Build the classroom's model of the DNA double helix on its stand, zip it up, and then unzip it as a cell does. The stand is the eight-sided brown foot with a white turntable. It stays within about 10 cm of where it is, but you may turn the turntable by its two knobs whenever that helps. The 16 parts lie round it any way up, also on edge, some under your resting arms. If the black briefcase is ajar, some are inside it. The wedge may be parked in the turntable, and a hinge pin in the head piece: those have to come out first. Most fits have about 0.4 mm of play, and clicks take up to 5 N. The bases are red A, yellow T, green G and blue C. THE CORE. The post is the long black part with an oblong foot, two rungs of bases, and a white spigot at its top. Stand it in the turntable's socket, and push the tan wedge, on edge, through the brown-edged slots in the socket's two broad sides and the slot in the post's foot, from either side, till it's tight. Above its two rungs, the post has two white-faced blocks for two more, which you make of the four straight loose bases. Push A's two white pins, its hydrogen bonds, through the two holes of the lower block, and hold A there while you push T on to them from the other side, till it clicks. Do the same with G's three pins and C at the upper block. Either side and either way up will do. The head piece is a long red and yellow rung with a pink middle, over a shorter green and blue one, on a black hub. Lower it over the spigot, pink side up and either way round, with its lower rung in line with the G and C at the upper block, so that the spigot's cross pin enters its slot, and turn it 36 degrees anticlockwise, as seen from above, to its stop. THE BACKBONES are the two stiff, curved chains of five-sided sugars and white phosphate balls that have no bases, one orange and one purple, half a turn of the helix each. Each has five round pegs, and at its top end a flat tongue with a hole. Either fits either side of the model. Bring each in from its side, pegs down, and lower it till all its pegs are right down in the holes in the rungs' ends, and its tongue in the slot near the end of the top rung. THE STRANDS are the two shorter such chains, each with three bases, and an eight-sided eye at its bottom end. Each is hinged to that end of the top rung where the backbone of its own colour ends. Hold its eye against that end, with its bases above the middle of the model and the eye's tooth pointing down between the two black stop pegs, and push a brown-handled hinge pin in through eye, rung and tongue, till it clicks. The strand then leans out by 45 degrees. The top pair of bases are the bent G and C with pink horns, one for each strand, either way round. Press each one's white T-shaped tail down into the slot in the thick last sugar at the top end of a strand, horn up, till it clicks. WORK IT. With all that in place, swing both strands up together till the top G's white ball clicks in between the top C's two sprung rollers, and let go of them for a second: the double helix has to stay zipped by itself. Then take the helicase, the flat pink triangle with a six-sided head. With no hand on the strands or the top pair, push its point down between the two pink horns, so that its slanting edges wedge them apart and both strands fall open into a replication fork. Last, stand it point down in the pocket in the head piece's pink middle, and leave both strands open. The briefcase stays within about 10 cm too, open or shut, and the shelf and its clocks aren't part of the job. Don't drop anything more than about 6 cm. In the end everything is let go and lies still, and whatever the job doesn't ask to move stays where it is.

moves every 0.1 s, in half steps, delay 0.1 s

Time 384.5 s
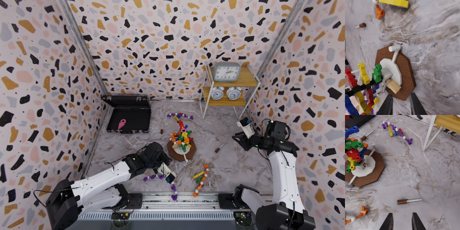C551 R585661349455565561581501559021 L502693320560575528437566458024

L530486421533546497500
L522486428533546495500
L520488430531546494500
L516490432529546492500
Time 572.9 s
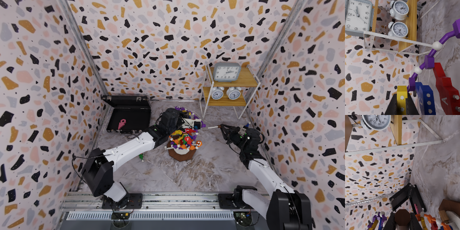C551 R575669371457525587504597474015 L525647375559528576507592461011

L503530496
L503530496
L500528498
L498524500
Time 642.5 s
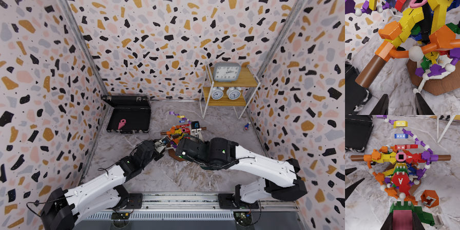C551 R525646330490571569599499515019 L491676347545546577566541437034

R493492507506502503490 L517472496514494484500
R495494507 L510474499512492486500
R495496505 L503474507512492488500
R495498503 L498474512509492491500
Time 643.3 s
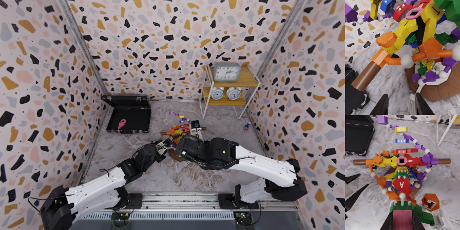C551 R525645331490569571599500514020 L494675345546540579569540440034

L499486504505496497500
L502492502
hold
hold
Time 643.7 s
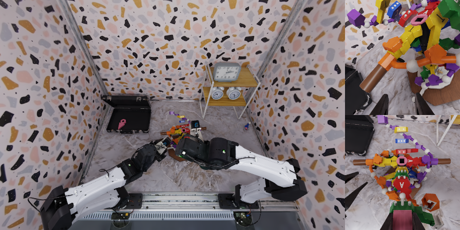C551 R525645331490569571599500514020 L493673346545537581571540442034

hold
hold
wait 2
L509498495503502496500
L514496488503502494500
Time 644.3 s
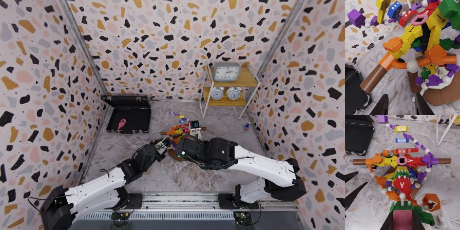C551 R524645331490569571599500514020 L494673346545537581571540442034

L519496482505502493500
L517500482505500493500
L515504482505500491500
L512504484505500491500
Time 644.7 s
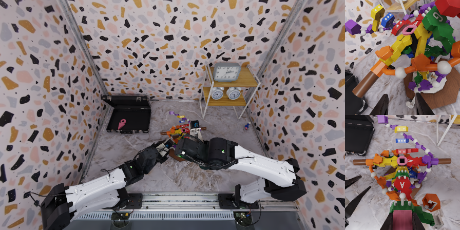C551 R524645331490569571599500514020 L498671343549533581571539441034

L514502486506500489500
L516498486506500487500
L518498488506500487500
L516498490504500486500
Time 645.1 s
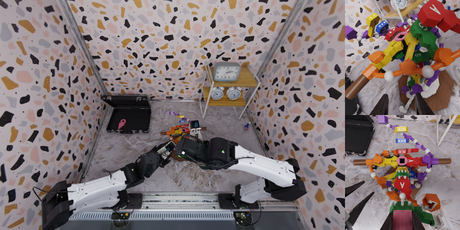C551 R524645331490569571599500514020 L502671340553528580572537441034

L515498492504500486500
L516498490504500486500
L518502488504500486500
L518504488504500488500
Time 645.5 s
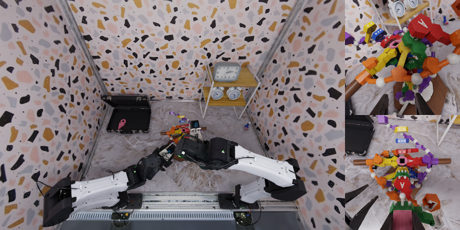C551 R524645331490569571599500514020 L505670338555523580573533440034

L514502490502500488500
L512500490502500488500
L509496491502500486500
L511496492502500484500
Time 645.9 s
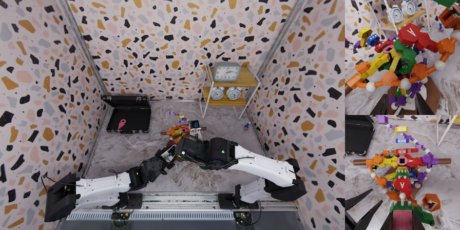C551 R524645331490569571599500514020 L508669336558518580574529440034

L516488490503498476500
L520476487505498466500
L529476470504502458500
L530478458503504452500
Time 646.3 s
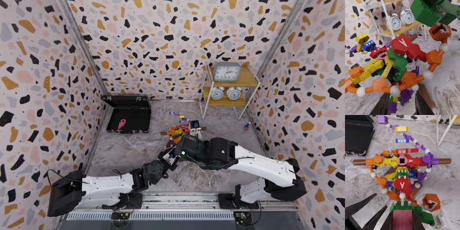C551 R524645331490569571599500514020 L512668333560511579576522439034

L519482466501502462500
L512490471500502470500
L506492475500502474500
L506506473497504481500
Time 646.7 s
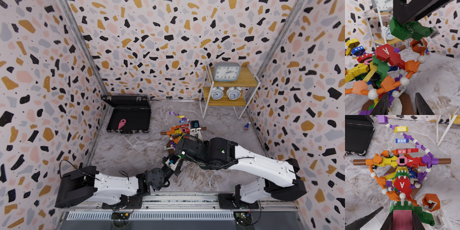C551 R524645331490569571599500514020 L517666327564500577577509436034

L508514471498506488500
L503508482497504490500
L500512486499504494500
L498512488
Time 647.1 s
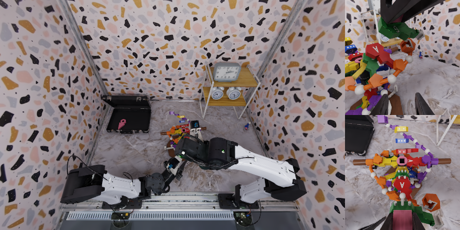C551 R524645331490569571599500514020 L519667322566495575575502434034

L500516484498504498500
L502518484
L502522486498504500500
L500520488
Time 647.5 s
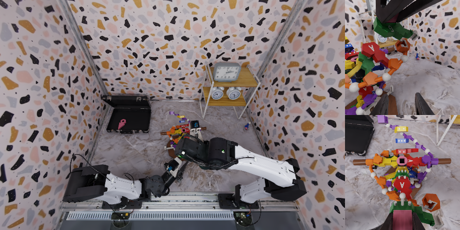C551 R524645331490569571599500514020 L520667320568494573573500432034

L497518493
L495512495
L494512499
L496514499
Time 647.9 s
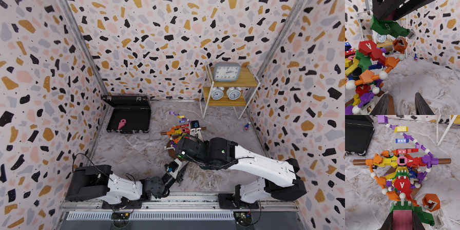C551 R524645331490569571599500514020 L521668319568493573573498432034

L496516499
L496516499
L496514499
L498510500
L500506500
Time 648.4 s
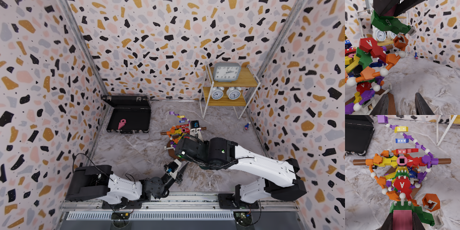C551 R524645331490569571599500514020 L520669319568494573573499432034

hold
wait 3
R499502506497498504490
R498504512497498506490
R498506514495498507490
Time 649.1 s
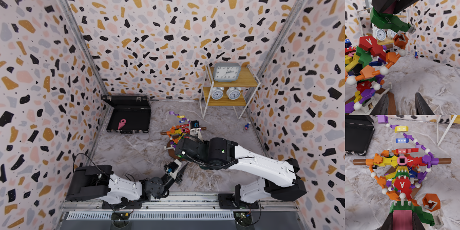C551 R524645331489570571599501514020 L520670319568495573573499432034

R498508514495498503490
R498512512
R498512512
R499512508
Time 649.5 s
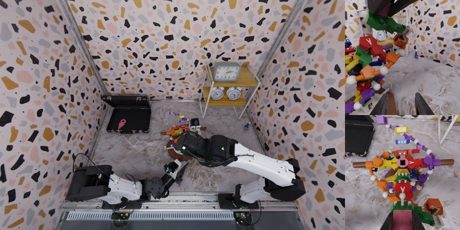C551 R524646334489571570599502514020 L520670319568495573573500432034

R499508504
R500506502
R502504502
R502504502
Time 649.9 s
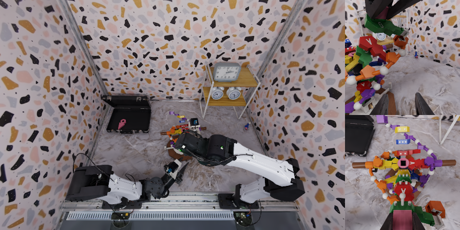C551 R524646334488571569599502514020 L520670319568495573573500432034

hold
hold
hold
hold
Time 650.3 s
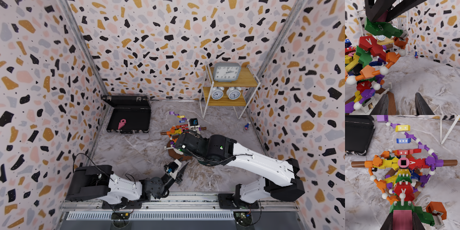C551 R524647334488571569599502515020 L520670319568495573573500432034

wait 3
R502504500498502498490
R502504502
R499506504499504496490
R499508504
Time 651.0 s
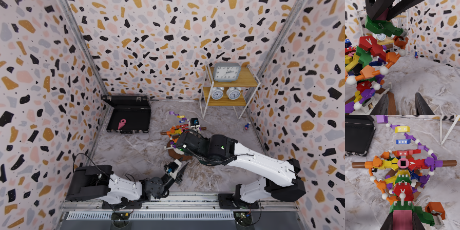C551 R524647335488571569599503515020 L520670319568495573573500432034

R497508504
R497508506
R497510508
R495510507499504496490
R495512507499504494490
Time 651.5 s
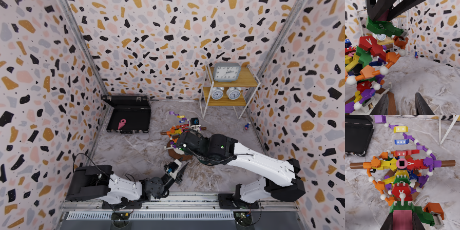C551 R524647335489571569599502514020 L520670319568495573573500432034

R493512507499504494490
R493508507
R493506507
R493504507
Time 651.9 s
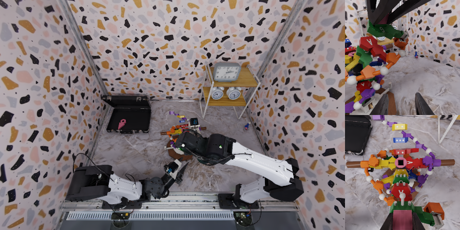C551 R525648335490572569599500514020 L520670319568495573573500432034

R493504507
R493504507
R493504505
R493504503
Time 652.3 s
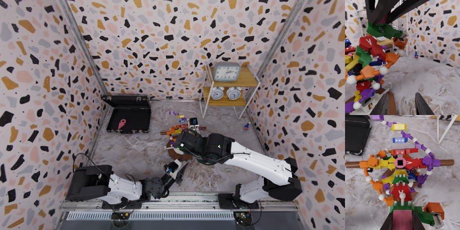C551 R524648336492572569599499513020 L520670319568495573573500432034

R494502501
R494502501
R494502499
R494502499
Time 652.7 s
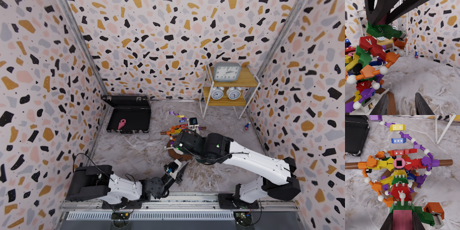C551 R524648336493572569599498512020 L520670319568495573573500432034

R494502499
R494502499
R494502499
R494502499
R494502499
R496502499
R496502499
R507498497
R508496497
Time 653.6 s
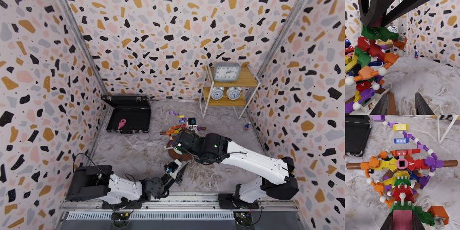C551 R523649336492572569599500512020 L520670319568495573573500432034

R508496497
R506500501
R503504505500498500490
R501508508
R496512512502498502490
R497508508
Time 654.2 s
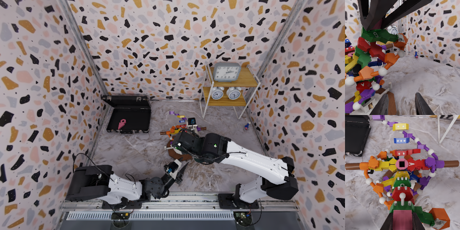C551 R523650337492572569599500512020 L520670319568495573573500432034

R497504506
R497504508
R497504508
R495504505
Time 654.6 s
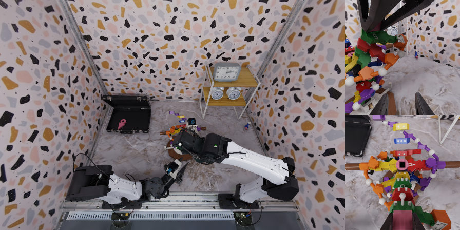C551 R523650337491571569599500512020 L520670319568495573573500432034

R495504505
R495504505
R497504506
R497504504
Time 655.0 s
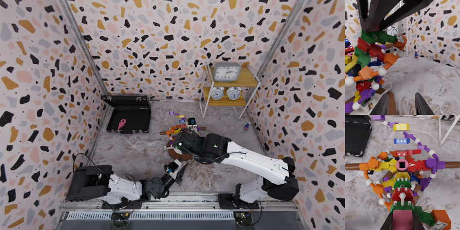C551 R523650338491571570599500513020 L520670319568495573573500432034

R497504504
R495504503
R496504501
R496504501
R496504501
R496504501
R496504501
R498502502
R500500500
R500500500500500500516
R500500500500500500516
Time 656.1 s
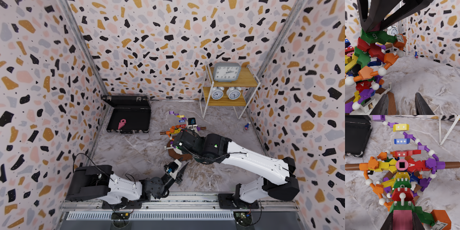C551 R523650338490571570599500513020 L520670319568495573573500432034

R500500500500500500514
R509502495
R511502495499500494500
R511502495499500494500
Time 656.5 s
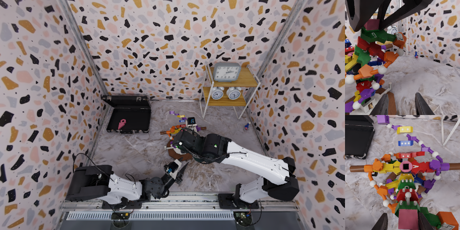C551 R521650338488570570599503513034 L520670319568495573573500432034

R512492486500498498500
R514480476502494502500
R512472469501492504500
R513466466503490508500
R515450456506486515500
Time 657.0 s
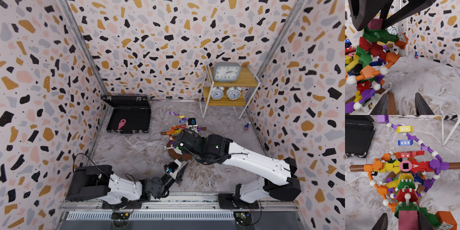C551 R522649336487570570599504515034 L520670319568495573573500432034

R514440447507484519500
R512448457506488515500
R510466475505492509500
R510482489
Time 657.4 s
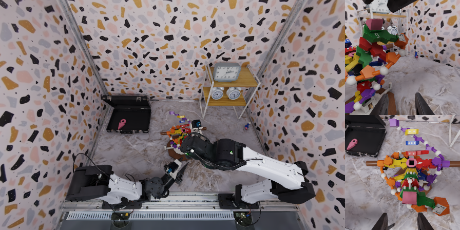C551 R523643330477568570597511522034 L520670319568495573573500432034

R507486493
R507486493
R507486493
R507486493
R507486495
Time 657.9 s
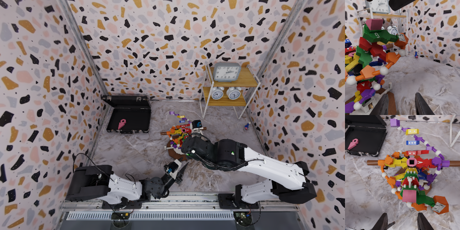C551 R523643330476568570597511523034 L520670319568495573573500432034

R506488499
R504492503
R500494502
R500494502
